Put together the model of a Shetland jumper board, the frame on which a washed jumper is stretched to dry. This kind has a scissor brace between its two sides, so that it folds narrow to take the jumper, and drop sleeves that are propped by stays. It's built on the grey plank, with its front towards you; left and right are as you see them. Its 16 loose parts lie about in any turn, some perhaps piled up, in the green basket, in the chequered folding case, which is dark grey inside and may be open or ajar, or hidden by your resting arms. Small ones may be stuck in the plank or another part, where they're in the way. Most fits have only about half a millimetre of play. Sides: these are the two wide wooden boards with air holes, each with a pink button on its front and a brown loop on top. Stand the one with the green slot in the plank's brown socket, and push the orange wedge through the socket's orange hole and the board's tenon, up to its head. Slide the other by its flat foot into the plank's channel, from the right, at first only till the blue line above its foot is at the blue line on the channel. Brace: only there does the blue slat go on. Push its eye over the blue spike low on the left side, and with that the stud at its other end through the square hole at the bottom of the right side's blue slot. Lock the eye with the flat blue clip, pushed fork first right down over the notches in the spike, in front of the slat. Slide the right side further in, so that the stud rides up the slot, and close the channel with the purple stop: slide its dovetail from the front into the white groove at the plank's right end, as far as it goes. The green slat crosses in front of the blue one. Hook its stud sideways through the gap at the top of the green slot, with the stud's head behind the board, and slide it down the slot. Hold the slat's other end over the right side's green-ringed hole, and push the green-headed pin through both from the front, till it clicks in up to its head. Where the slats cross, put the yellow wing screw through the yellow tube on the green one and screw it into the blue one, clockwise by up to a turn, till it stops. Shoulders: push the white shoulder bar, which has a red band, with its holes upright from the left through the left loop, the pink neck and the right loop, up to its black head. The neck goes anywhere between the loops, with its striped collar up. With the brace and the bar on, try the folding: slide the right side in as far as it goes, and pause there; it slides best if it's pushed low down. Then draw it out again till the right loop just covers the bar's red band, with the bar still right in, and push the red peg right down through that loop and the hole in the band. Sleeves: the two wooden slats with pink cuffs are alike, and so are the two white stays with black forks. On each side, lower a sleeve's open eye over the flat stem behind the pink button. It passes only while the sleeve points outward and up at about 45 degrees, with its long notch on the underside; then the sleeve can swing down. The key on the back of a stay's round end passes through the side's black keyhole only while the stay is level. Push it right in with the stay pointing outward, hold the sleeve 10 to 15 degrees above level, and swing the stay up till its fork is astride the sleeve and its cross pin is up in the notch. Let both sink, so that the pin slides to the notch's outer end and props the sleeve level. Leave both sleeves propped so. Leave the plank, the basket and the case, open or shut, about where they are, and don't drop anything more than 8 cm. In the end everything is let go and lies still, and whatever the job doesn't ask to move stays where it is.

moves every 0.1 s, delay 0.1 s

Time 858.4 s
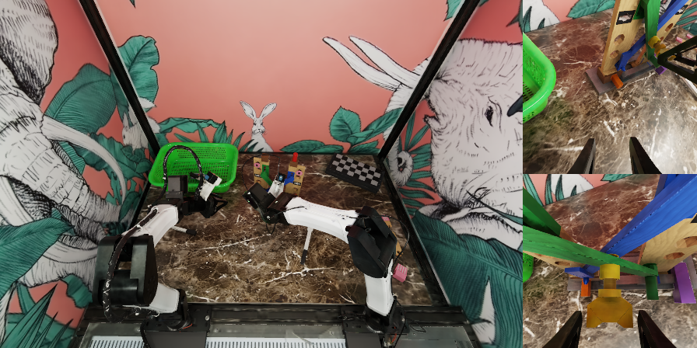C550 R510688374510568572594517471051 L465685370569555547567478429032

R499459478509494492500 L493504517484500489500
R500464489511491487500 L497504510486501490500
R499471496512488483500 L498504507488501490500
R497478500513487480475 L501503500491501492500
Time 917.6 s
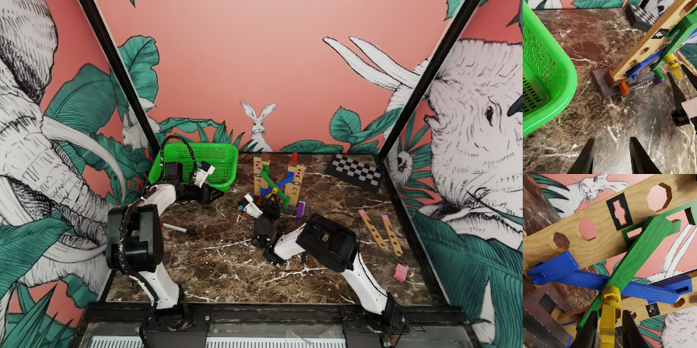C550 R513687379527497596539409486018 L461686379575554538564456436032

R499498500501500502490
R499497500501500502492
R499498500500500501494
R499499501500499500495
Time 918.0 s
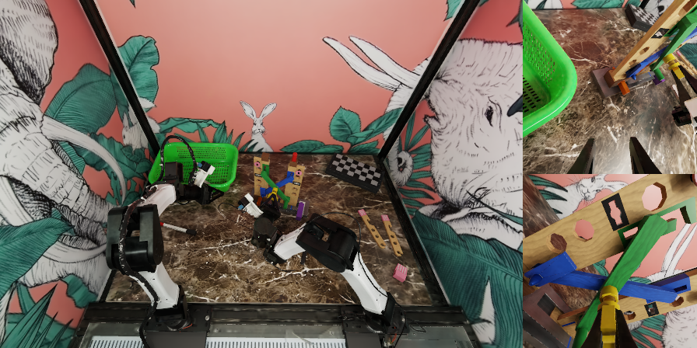C550 R513686379528497596540410485010 L461686379575554538564456436032

R499499501500500500495
R499499501506499521504
R499499502512498543500
R499499502517498561500
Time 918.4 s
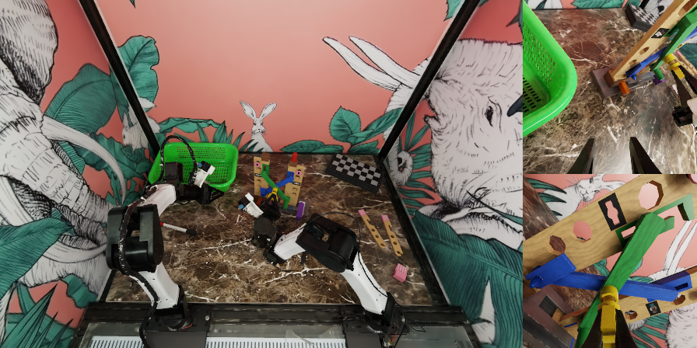C550 R513686379528497596548414483010 L461686379575554538564456436032

R499499503519498571500
R500499503520498575500
R500499503521498577500
R500499503521498577500
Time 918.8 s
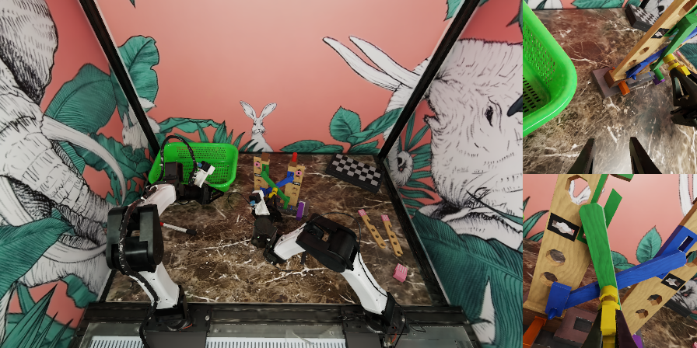C550 R512686379529497596592474472010 L461686379575554538564456436032

R500499504521498578500
R500499504521498578500
R500499504521498578500
R500499504521498578500
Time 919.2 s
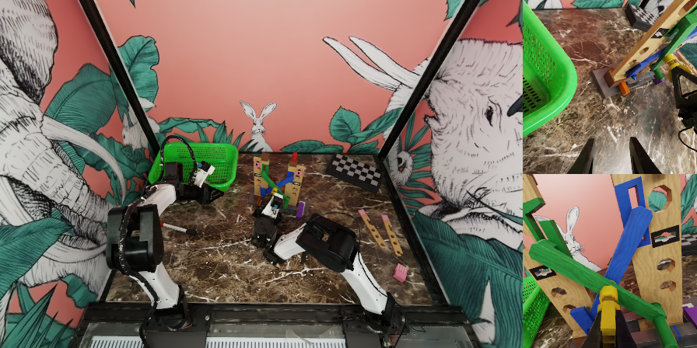C550 R512687379529498596587541474010 L461686379575554538564456436032

R500499504521498577500
R500499504521497577500
R500499505521497577500
R500499505521497577500
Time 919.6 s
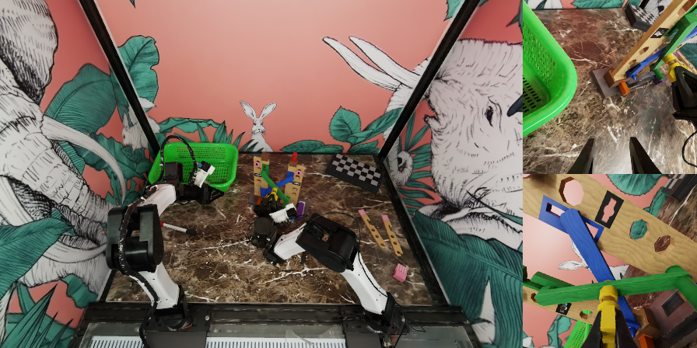C550 R512686379529499596534594491010 L461686379575554538564456436032

R500499505521497577500
R500499505515498555500
R500499505509499533500
R500499505504499516500
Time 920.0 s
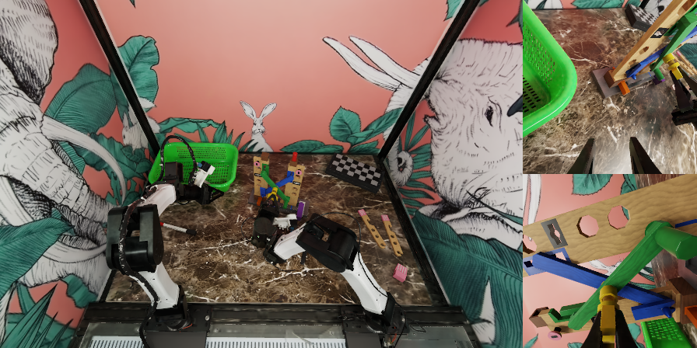C550 R512686379528500596469594509010 L461686379575554538564456436032

R500499505502499507500
R500499505
R500499505
R499499504
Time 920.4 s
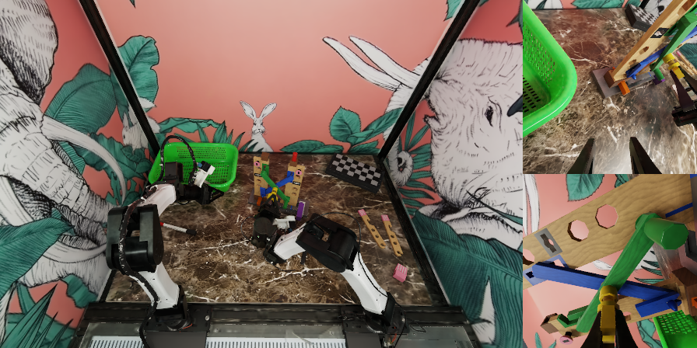C550 R512686379528500596458590512010 L461686379575554538564456436032

R498499503
R498499503
R498500502
R498500502
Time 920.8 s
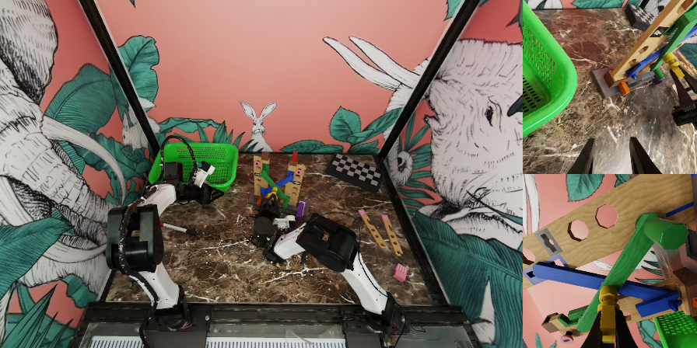C550 R512686380528500596458590512010 L461686379575554538564456436032

R499500502
R498500502
R498500502
R498500502
R498500502
R498500502
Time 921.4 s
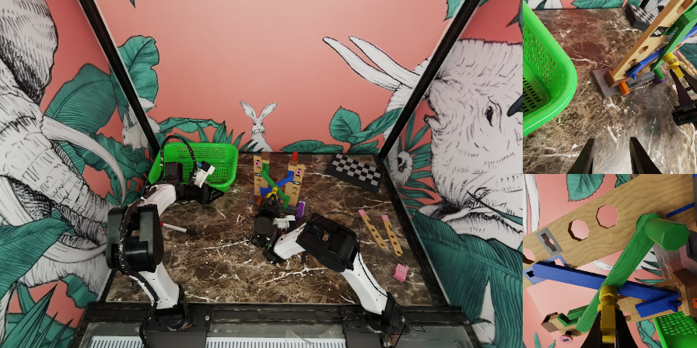C550 R512686380528500596459590512010 L461686379575554538564456436032

R498500501
R498500501
R499500501
R500499500500500500500
R500500500500500500540
R500500500500500500540
R504500498500503501526
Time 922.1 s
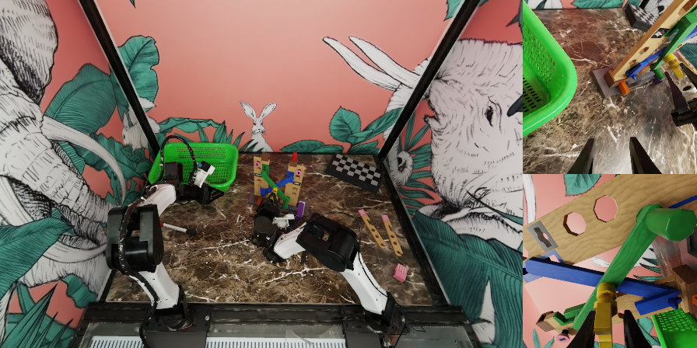C550 R510686381524499597459591510037 L461686379575554538564456436032

R509502494499506501500
R511502492499508501500
R512502492499508502500
R513501494500508502500
